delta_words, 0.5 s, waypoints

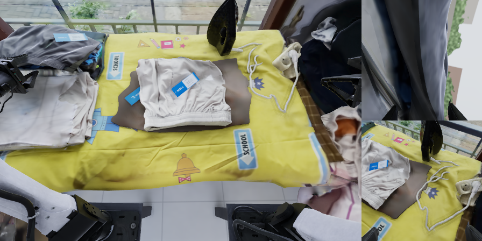R 345 311 255, -47 54 70, 84 2 54, 92. L -503 463 412, 16 34 93, -3 -94 35, 52. Camera 562, -1 91 41, 100 1 0

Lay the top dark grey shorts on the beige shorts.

R right 0 open 1 L right 3 up 34 near 2 tipaway 3 cw 1 tipleft 3 close 40
